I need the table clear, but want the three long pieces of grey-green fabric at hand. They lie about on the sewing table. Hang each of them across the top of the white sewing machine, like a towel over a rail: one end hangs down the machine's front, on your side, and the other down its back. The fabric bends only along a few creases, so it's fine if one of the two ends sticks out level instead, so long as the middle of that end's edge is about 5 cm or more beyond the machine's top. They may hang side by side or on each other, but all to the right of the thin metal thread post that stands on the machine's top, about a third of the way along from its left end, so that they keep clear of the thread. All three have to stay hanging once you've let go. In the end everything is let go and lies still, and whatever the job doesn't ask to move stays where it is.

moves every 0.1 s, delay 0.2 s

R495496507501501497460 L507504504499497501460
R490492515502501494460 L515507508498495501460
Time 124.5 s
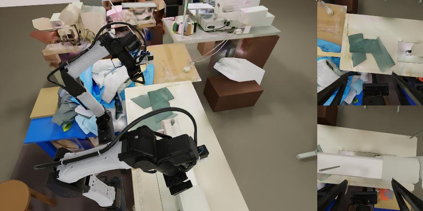C548 R517645301545588513529499404092 L475645426545588514528501404092

R480486532507502489480 L530516518497488503481
R471479544512504484500 L542522524496484503500
R466481557519504484500 L551530528496479504500
R467486562525505487500 L555533529497475503500
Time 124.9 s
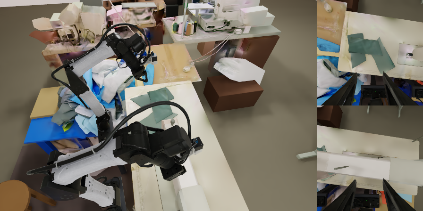C548 R515644310551584518533500406054 L482650429541590513533499406053

R467496563528505495500 L555537527498473502500
R467503563530505501500 L554540526498472501500
R464510560530505506500 L551544524499472501500
R462514557530505509500 L550546522500472501500
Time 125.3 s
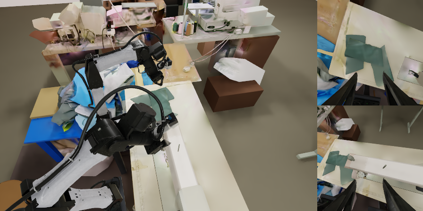C548 R503639335561567542542517411054 L500665437532593516552497415053

R460522553528505513500 L547550519501472501500
R459527549525506515500 L545553517503472500500
R459536544521506517500 L540556514504473499500
R460541540518507518500 L537558512504473499500
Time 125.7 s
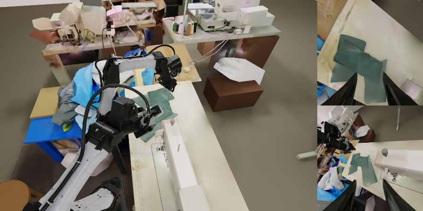C548 R488644358554555564545546423054 L516685443523595521572498431053

R462550533514508518500 L530554510504476499500
R463558529510508518500 L525550509504480498500
R465564520507509517500 L516537508504485497500
R465566514506509516500 L511528506504490497500
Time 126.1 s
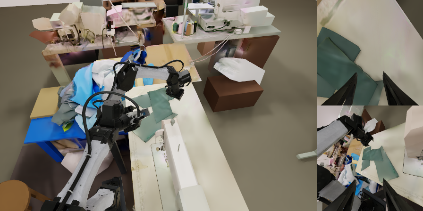C548 R470661376543550575535567435054 L527709445514595527587501451053

R465567504506509516500 L505521504504494499500
R465568497506510515500 L499523501503496502500
R467567486506510515500 L496524500502498503500
R470565478506511515500 L496523501501498503500
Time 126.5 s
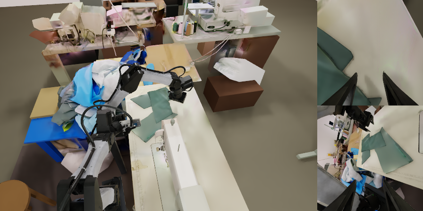C548 R455683380536552578523576439054 L531715446517594530590498457053

R479555473506511514500 L497517501501499503500
R485546471506511512500 L497512501501499502500
R493531475506510510500 L497509501
R498522479505509507500 L497508501
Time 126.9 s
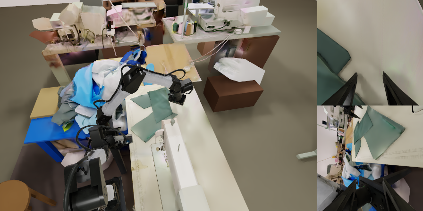C548 R445701374533553579510581442054 L530719446516594530591498458053

R502510488504508505500 L498506501
R504504493503506502500 L498507501
R504500497503504501500 L498506501
R504500497502503500500 L498506501
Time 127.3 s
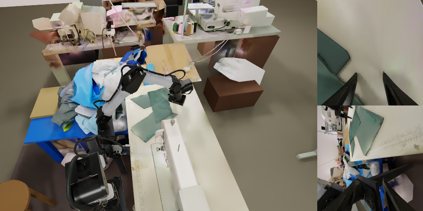C548 R443709369533552579500583445054 L530719446516594530591498458053

R503501497 L498506501
R503501497 L498506501
R502501498 L498506501
L498506500
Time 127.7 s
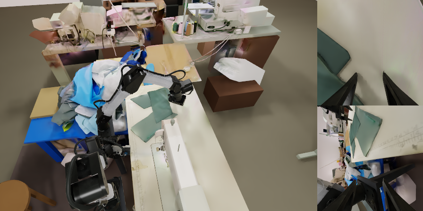C548 R443708369534551579499584446054 L530719446516594531591499458053

L498506499
L499505499
L499505498
L499505498
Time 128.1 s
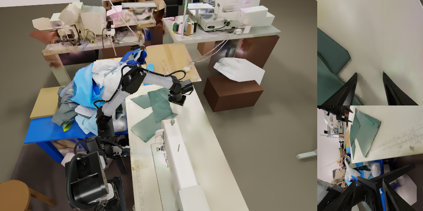C548 R444709368535551579499584446054 L530719446515593532591500458053

L499505498
L499505498
L499505498
L499505498
L495503494498500502500
L491500490496500502500
L487499487495500503500
L482499483493500504500
L479498479492500504500
L477498476491499504500
L477498474490500504500
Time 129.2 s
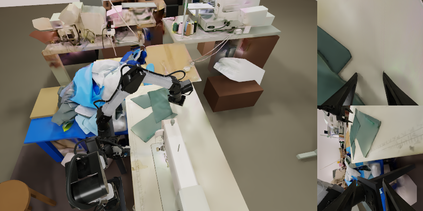C548 R444709368535551579499584446054 L529719446515594532591500458053

L478498472490500504500
L478498470489501504500
L478498469489502504500
L479498468489502504500
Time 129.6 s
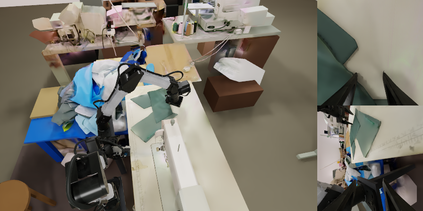C548 R444709368535551579499584446054 L524719442512595529592500460053

L479498468489503504500
L479498467488503504500
L479498467488503504500
L479498466488503504500
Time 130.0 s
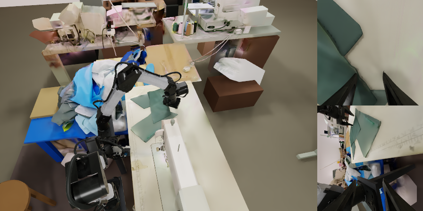C548 R444709368535551579499584446053 L519719437509597524592500461053

L478498466488503504500
L478498466489503504500
L478498466489503504500
L478498466490502504500
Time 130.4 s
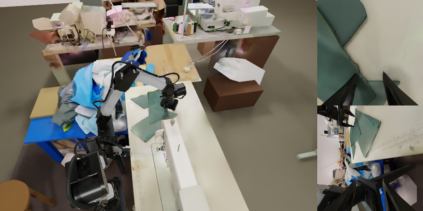C548 R444709368535551579499584446053 L515720433508598519592500461053

L478498466491502503500
L478497466492502503500
L477497466492503503500
L478497467493503502500
